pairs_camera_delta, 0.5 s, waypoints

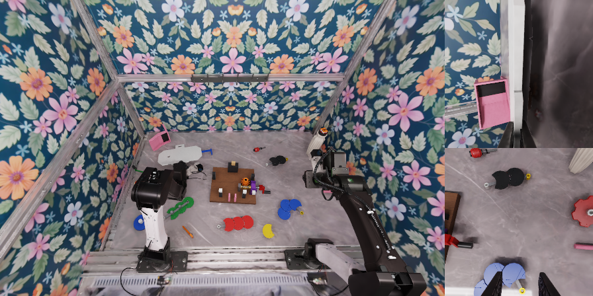R 367 126 770, -1 8 100, 100 -1 1, 34. L -230 84 1014, -18 -50 85, 7 86 51, 7. Camera 883, 0 -64 -77

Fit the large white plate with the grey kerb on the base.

R: position x=+0 y=+0 z=+0 rotation rx=+0.1 ry=+0.0 rz=+0.0 grip=-1 | L: position x=-2 y=-10 z=-8 rotation rx=+1.1 ry=+0.0 rz=-0.6 grip=-7
